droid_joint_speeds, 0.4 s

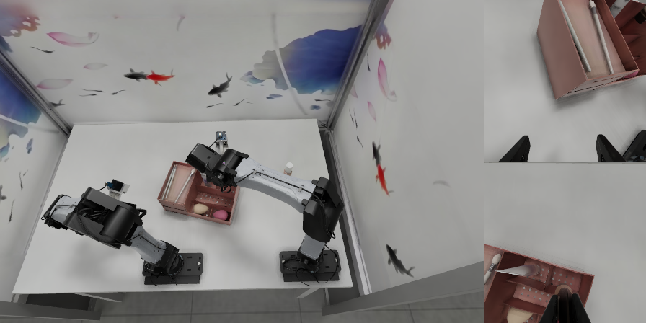R joints 59 95 85 -58 31 51, 269 48 204, 61 2 -80, 2 -100 -1, 14. L joints 69 96 57 -85 40 104, 161 347 113, 46 -61 -64, -50 -78 38, 60. Camera -191 -20 990, 52 1 -85, -2 -100 -2

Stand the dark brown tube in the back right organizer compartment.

[0.00, 0.01, -0.02, 0.02, 0.00, 0.00, 0.89, 0.00, 0.00, 0.00, 0.00, 0.00, 0.00, 0.36]
